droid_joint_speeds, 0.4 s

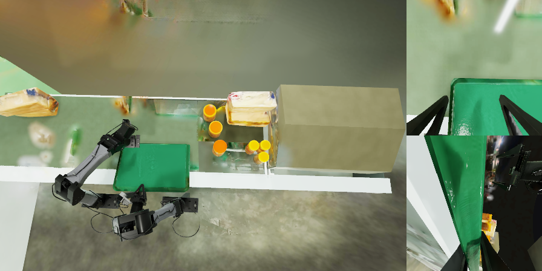R joints 107 111 51 -81 64 55, 91 -23 81, 96 -7 -28, 28 -2 96, 19. L joints -30 102 83 -58 -9 -31, 347 66 110, 28 5 -96, 3 -100 -4, 92. Camera 138 -340 1262, 22 0 -98, 5 -100 1

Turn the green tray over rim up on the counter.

[-0.48, -0.93, 0.22, 0.08, 0.20, -1.30, 1.00, 0.53, -0.48, -0.18, -0.03, 0.10, 0.43, 0.00]
